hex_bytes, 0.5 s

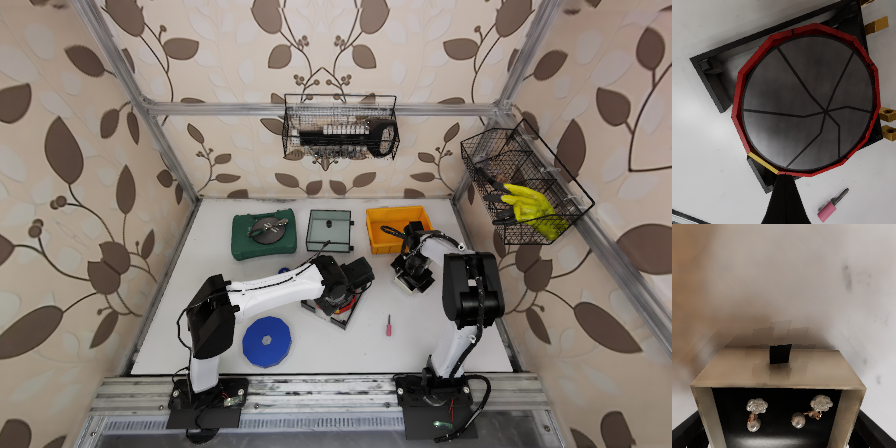R 252 863 452, 1 100 2, 65 1 -76, 91. L -3 774 343, 0 97 26, 75 -17 63, 0. Camera 885, 0 78 63, 100 0 0

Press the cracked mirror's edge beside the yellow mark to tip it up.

7FF7FF7698058058000637B27B492C81D7FF7EEFFD
